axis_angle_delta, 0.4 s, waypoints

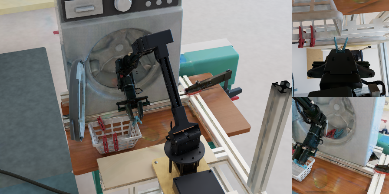R 209 70 120, -88 -1 -48, -3 -100 7, 17. Camera -645 296 915, 74 -22 -63, -29 -96 0

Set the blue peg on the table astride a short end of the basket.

position: 0.1 -0.2 -3.6; rotation: 0.00 -0.98 -0.20 0.6; gripper: 1.1
